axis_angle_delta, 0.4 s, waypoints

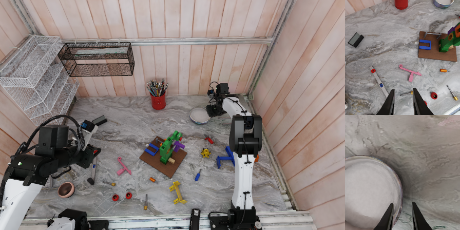R 562 -294 39, 45 14 -88, 26 -97 -2, 24. L 230 231 241, 60 -31 -74, -46 -89 0, 24. Camera -115 -55 858, 63 -1 -77, -3 -100 -1

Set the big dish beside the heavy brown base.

right position: 1.1 0.3 -1.1; rotation: -0.43 -0.86 -0.27 0.8; gripper: 2.4
left position: 0.0 -0.1 0.0; rotation: 0.43 0.90 0.01 0.6; gripper: 2.4
